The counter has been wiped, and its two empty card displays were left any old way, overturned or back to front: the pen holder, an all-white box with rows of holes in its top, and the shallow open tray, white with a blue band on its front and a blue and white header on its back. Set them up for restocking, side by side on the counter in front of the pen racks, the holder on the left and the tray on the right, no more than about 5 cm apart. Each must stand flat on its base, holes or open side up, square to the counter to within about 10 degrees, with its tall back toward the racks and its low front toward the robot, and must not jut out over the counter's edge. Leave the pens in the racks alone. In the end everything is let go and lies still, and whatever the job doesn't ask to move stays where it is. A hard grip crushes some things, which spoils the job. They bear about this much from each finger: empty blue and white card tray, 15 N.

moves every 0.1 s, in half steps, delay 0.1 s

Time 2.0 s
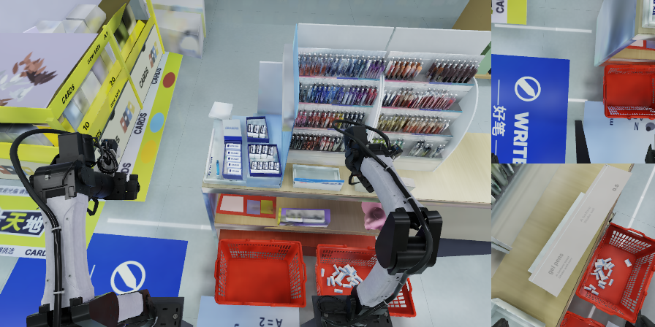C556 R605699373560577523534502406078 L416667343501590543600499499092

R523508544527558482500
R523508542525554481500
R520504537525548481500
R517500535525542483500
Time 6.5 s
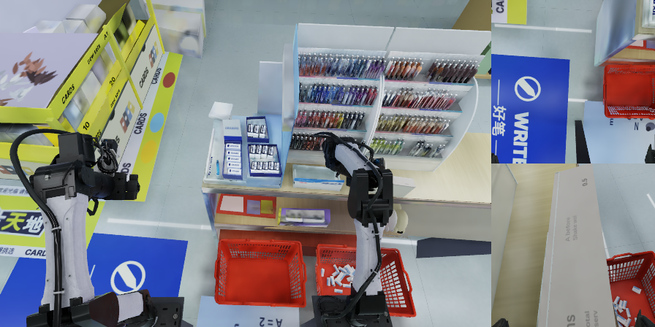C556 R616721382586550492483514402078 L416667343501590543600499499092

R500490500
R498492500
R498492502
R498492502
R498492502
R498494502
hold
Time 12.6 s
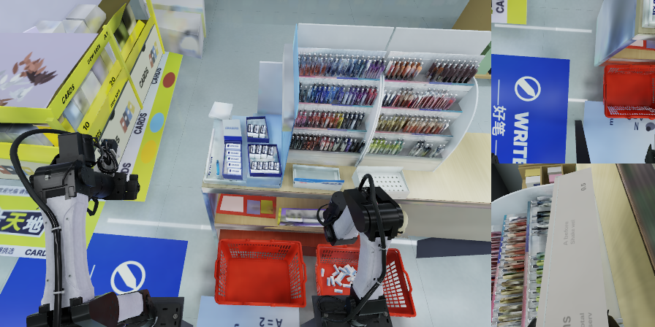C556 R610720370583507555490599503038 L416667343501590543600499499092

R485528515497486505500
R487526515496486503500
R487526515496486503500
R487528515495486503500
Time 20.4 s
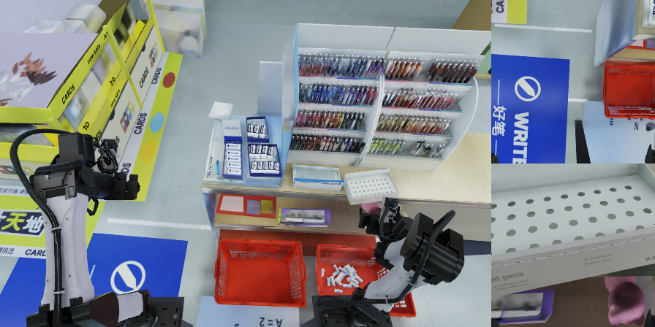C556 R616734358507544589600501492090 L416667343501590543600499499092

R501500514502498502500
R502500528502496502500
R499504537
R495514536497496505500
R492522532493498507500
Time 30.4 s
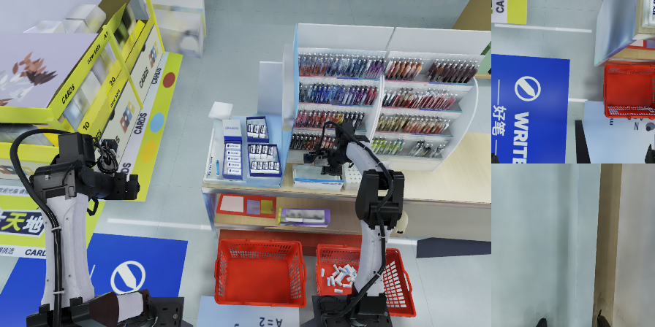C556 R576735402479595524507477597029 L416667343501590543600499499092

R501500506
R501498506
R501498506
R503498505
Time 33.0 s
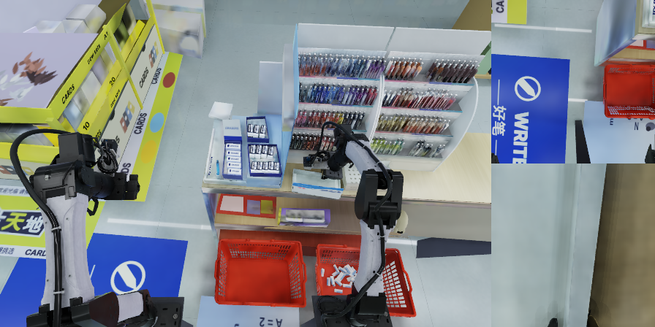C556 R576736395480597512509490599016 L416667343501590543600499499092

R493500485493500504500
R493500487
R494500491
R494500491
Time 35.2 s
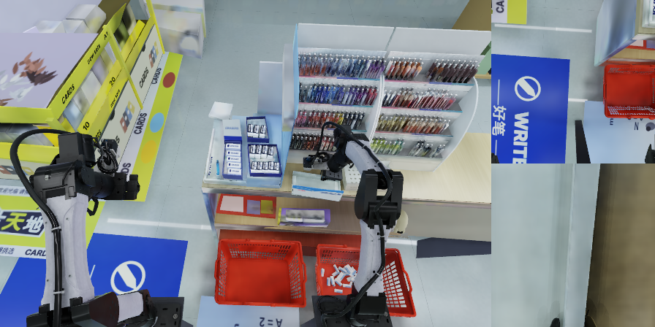C556 R575736393478597508510494599013 L416667343501590543600499499092

hold
R501488494
R500476492
R501476494
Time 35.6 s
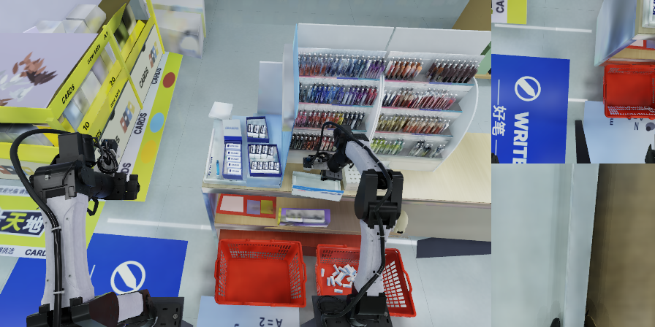C556 R575736393478597508510494599012 L416667343501590543600499499092

R502476500
R501476504
R501476504
R501476504
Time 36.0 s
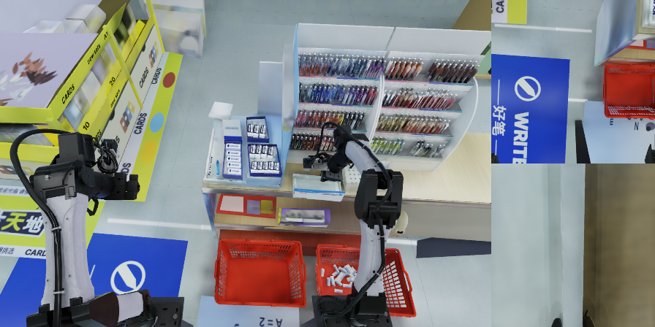C556 R575736392478597506510496599011 L416667343501590543600499499092

R501476504
R501478506506500499500
R501480506506500499500
R503488505
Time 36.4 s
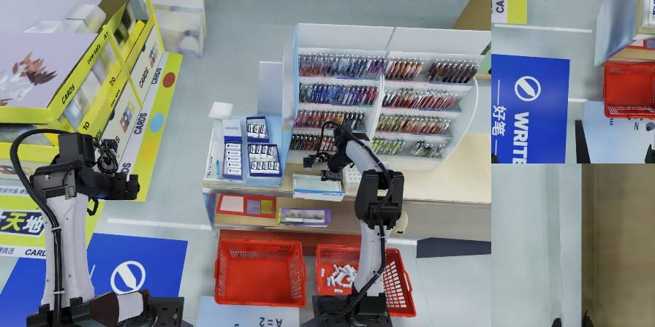C556 R575734392478597507510495599011 L416667343501590543600499499092

R503496504
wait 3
R502498502
R502492500
R502492502
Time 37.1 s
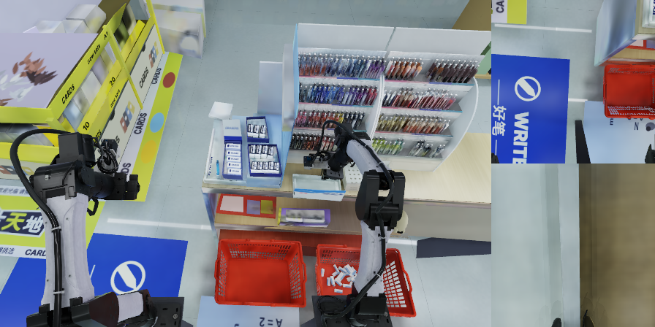C556 R575733392478597508510494599011 L416667343501590543600499499092

R501492504
R501492506
R501492506
R501492506
R501492506
R501492506
R501494506
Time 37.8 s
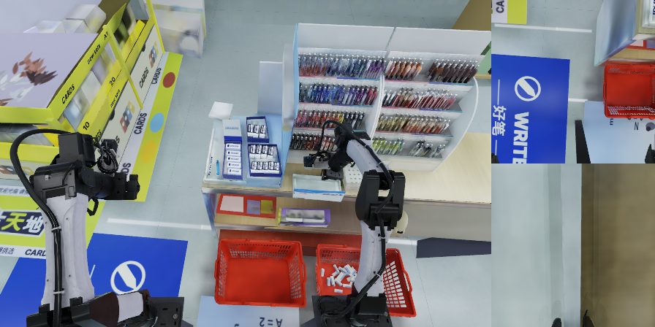C556 R575733392478597508510494599011 L416667343501590543600499499092

R501496504
hold
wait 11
R500498500500500500507
R500500500500500500507
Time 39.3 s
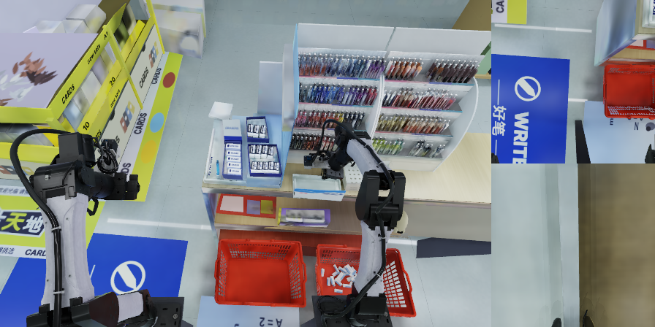C556 R575732392478597508510493599012 L416667343501590543600499499092

hold
hold
hold
hold
R500500500500500500491
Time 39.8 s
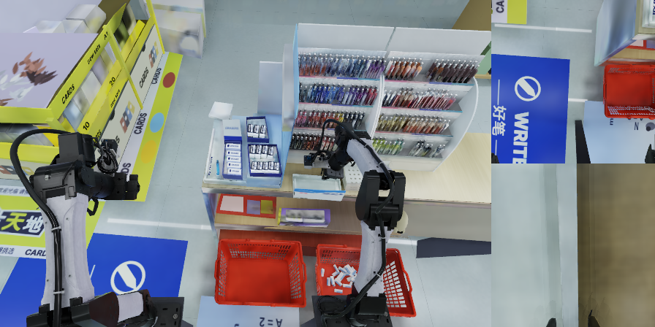C556 R575732392478597509510493599017 L416667343501590543600499499092

R500502500500500500491
R500500500500500500495
hold
hold
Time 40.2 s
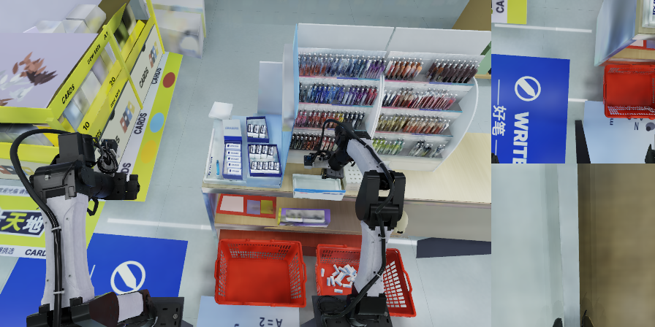C556 R575732392478597509510493599010 L416667343501590543600499499092

hold
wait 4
R500502500500500500520
R500502500500500500520
R500500498500500500511
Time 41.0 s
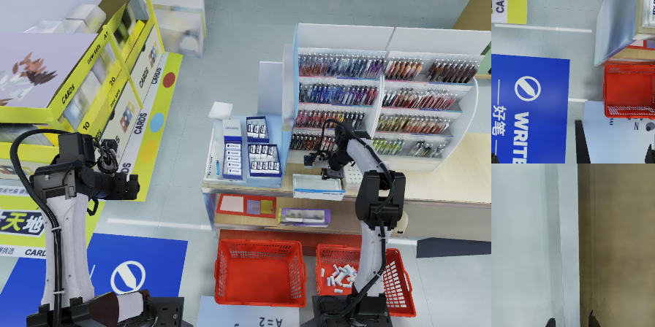C556 R575732392478597509510493599023 L416667343501590543600499499092

hold
hold
hold
R499510496496498501500
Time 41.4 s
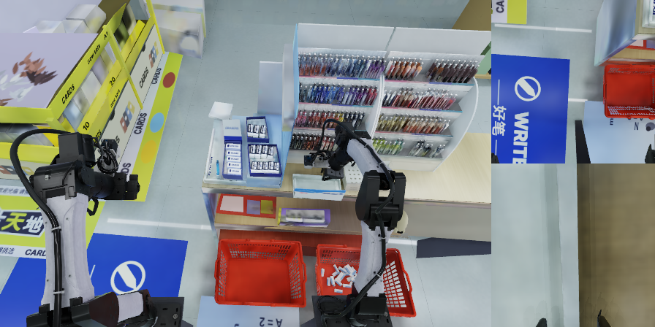C556 R575732392478597509510493599029 L416667343501590543600499499092

R501518496494498499500
R502522498494498499500
R500524500494498499500
R502530500494498499500
R502538498492496500500
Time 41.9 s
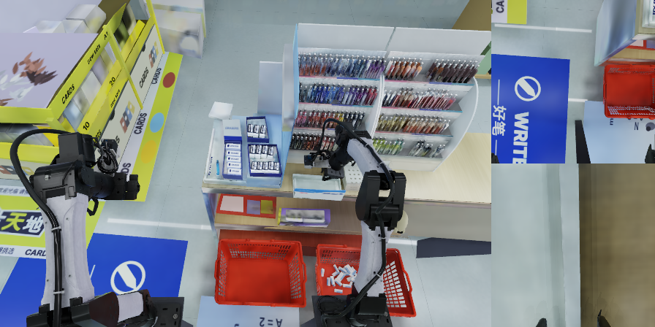C556 R575731392479597509510493599029 L416667343501590543600499499092

R502544498490496500500
R502544498490498500500
R501544496490498500500
R501542494490498500500
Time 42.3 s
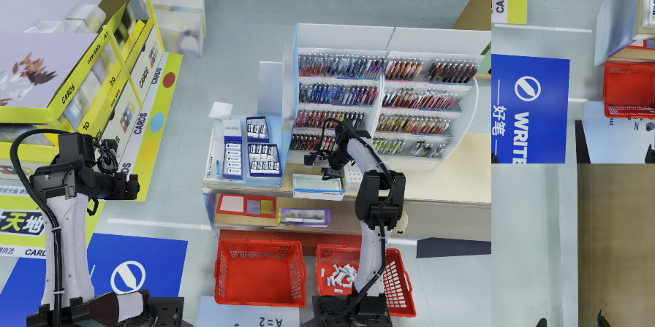C556 R575731392479597508509493599029 L416667343501590543600499499092

R501540496490498500500
R501540496490498500500
R501540496490498500500
R501534494492500500500
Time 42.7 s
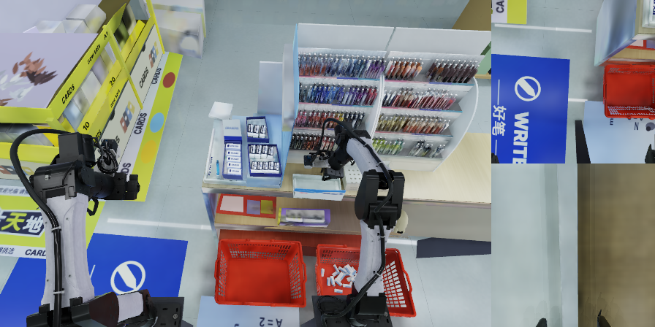C556 R575733392479597507508495600029 L416667343501590543600499499092

R502518498
R502504500
hold
hold
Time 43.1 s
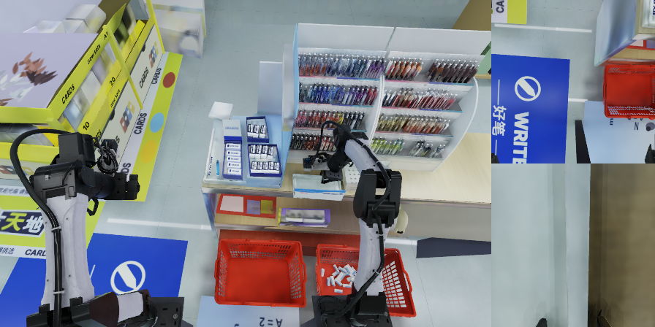C556 R575736392479598504508498600029 L416667343501590543600499499092

R500502500500500500483
R500502500500500500483
R500502500500500500491
hold
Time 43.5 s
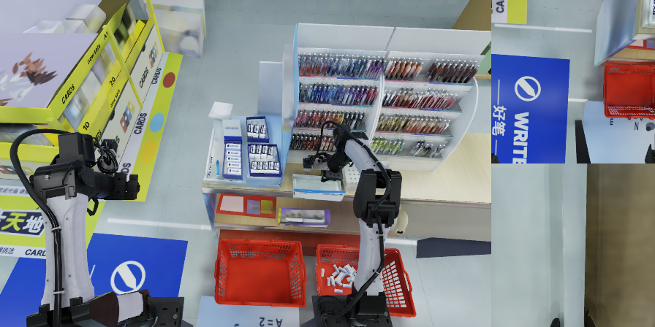C556 R575736392479598504508498600013 L416667343501590543600499499092

hold
hold
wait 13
R500500498500500500514
R500500500500500500514
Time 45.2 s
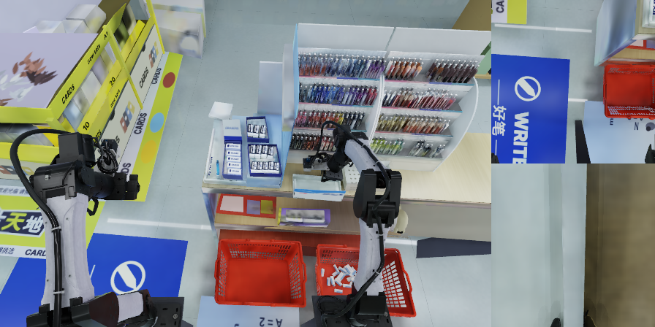C556 R575736392479598504508498600015 L416667343501590543600499499092

R502500498500500500508
hold
hold
hold
R500500498498500500483
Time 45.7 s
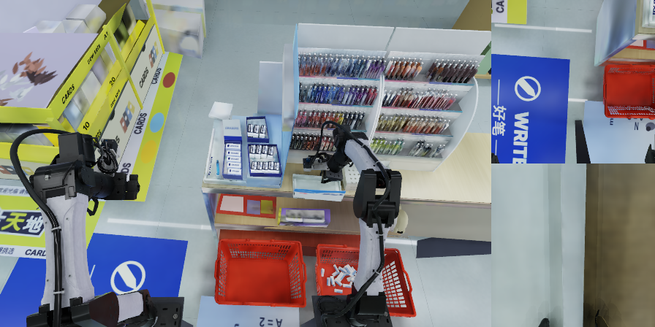C556 R575736392479598504508498600026 L416667343501590543600499499092

R500500498498500500483
R500500502500500500491
hold
hold
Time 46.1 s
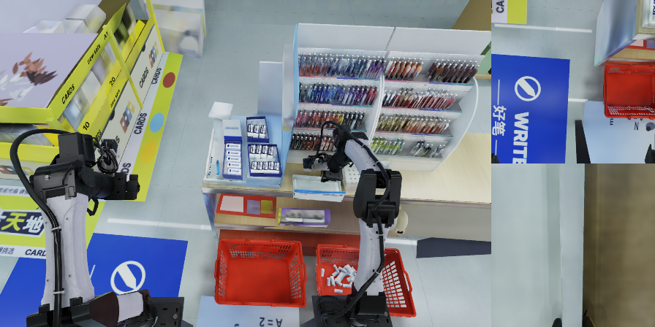C556 R575736391478598503508499600011 L416667343501590543600499499092

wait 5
R500488502502500500500
R500476500
R500466500
R500456498
R500458502506500501500
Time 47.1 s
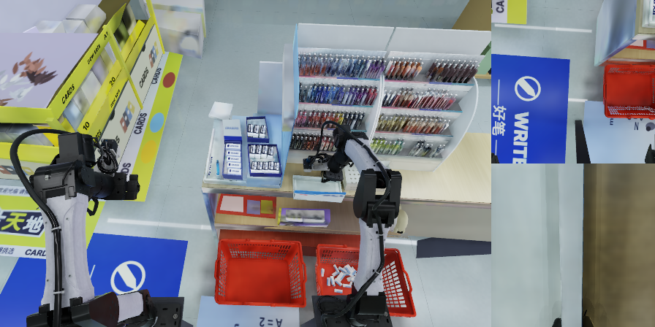C556 R575736390479598501508501600011 L416667343501590543600499499092

R500460508510500500500
R500462510510500500500
R500462508510500500500
R500462508510500500500
R500460508508500500500
R499462506508500500500
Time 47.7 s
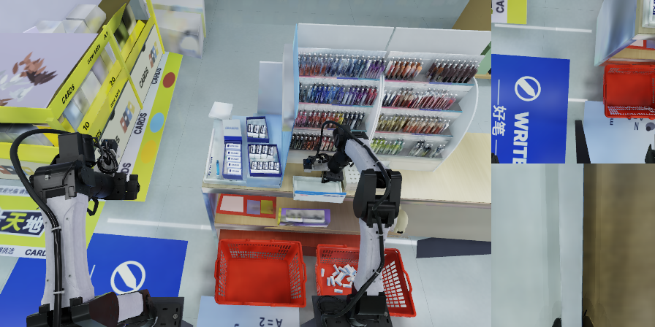C556 R575736390479598500508501600011 L416667343501590543600499499092

R500466508508500500500
R499474506506500501500
R499488504
hold
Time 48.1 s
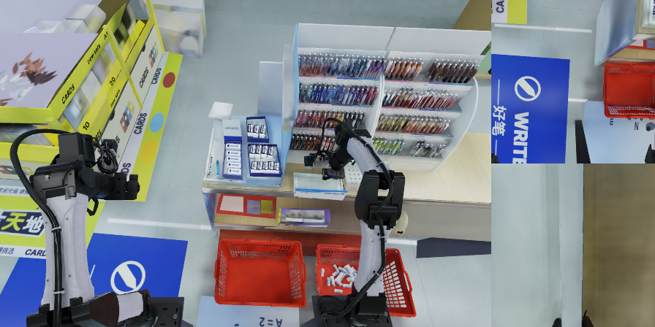C556 R575731391479598504508497600011 L416667343501590543600499499092

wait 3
R500504500
R500506498
R500506498
R500506498
R500506498
R500506498
R492474481495512497500
R484444462493524495500
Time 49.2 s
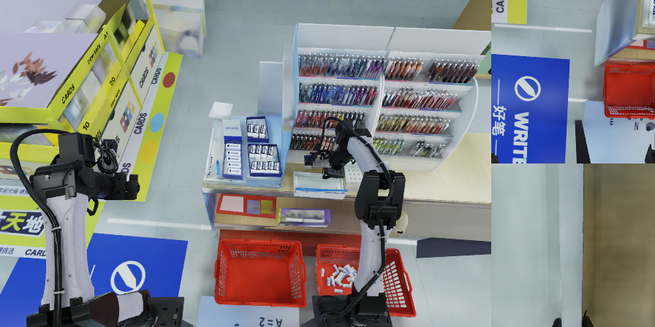C556 R575730391479598504508497600011 L416667343501590543600499499092

R493412446492538491500
R501390436493546487500
R532400434497552486500
R558422433497556484500
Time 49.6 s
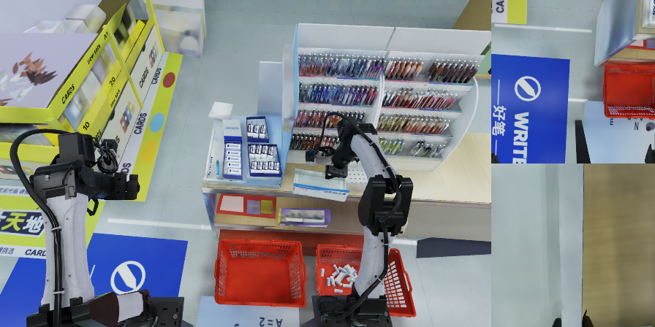C556 R574716383482598504523500597011 L416667343501590543600499499092

R577454439495550485500
R594474450497546486500
R597488456497540486500
R567496466496528491500
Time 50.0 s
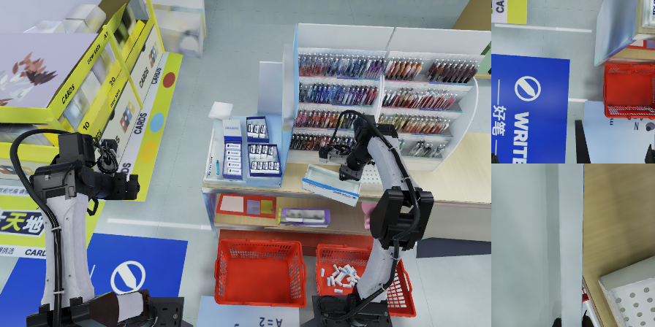C556 R585707374488599507544499590011 L416667343501590543600499499092

R563498471500522490500
R571502469500522492500
R585500464502524489500
R566500472502518491500
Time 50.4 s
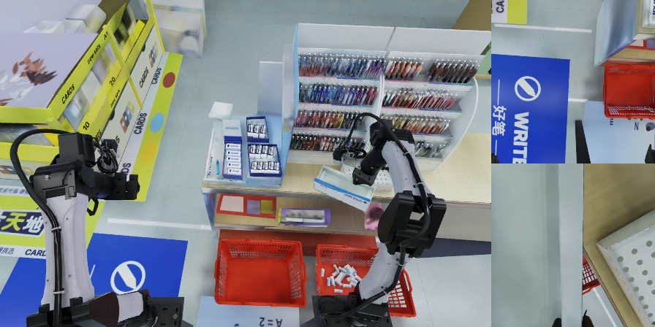C556 R595706370491599509554497584011 L416667343501590543600499499092

R563502471502516489500
R569506466502514489500
R580508459502516489500
R565504466500512490500
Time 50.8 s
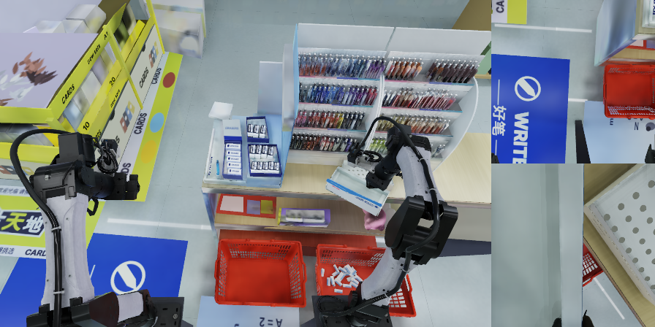C556 R606706367495599512562494578011 L416667343501590543600499499092

R534502479498552498500
R512504487498594509500
R504504491497634515500
R504504491495654517500
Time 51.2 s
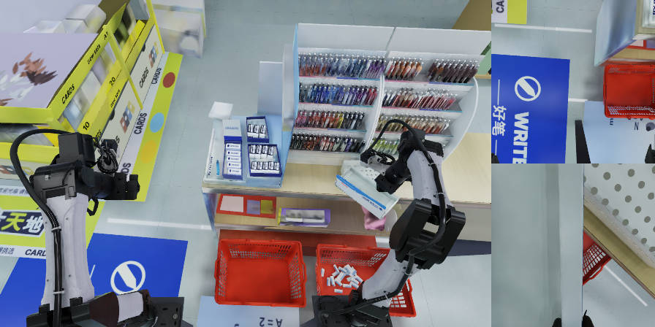C556 R612706364498599512580494559011 L416667343501590543600499499092

R502502491496664519500
R504502491496670519500
R504502491496672521500
R504502491496674521500
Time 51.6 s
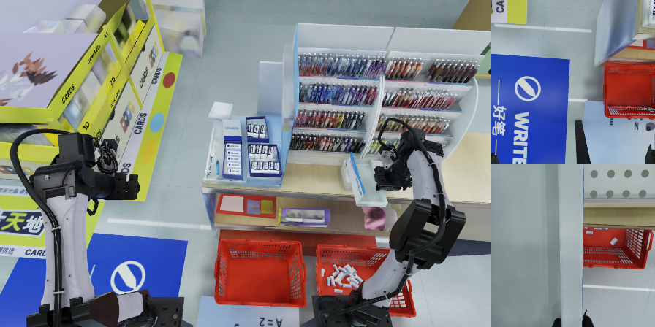C556 R612706364498599512599504488011 L416667343501590543600499499092

R502502491496674521500
R502502491496674521500
R531508494497636515500
R561514498498596509500
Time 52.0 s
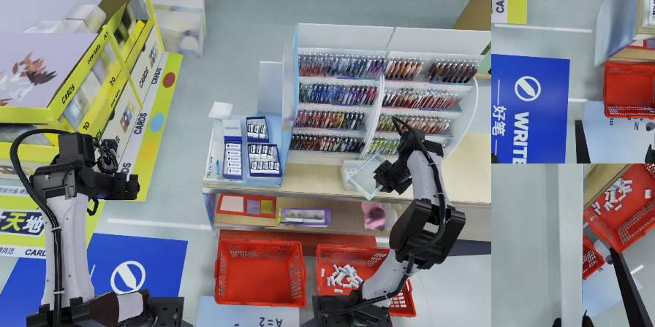C556 R611706365498599512559511420011 L416667343501590543600499499092

R584520501496564503500
R591526508498548498500
R591534508495538495500
R591534508494532493500
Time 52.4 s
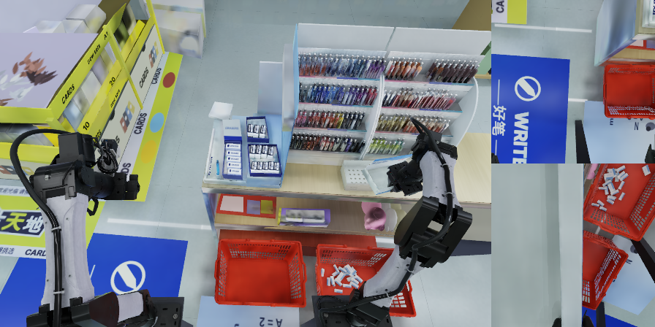C556 R623707365499599513528513405011 L416667343501590543600499499092

R596534509494530489500
R599536506491530486500
R599536504491528484500
R601542504490528482500
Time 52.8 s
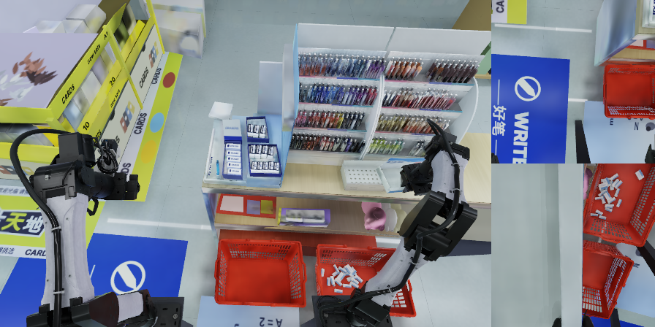C556 R636711366503599512515511402011 L416667343501590543600499499092

R601544504487528478500
R598548502485528478500
R590558510485528478500
R583564516485526478500
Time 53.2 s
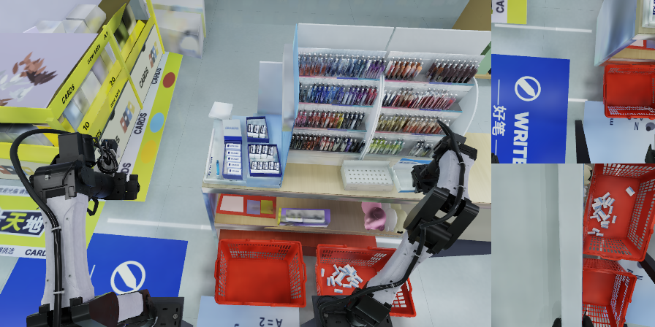C556 R649716369511599508505507400011 L416667343501590543600499499092

R571564516485522478500
R549562519486516482500
R531554520487512486500
R520548520490510490500
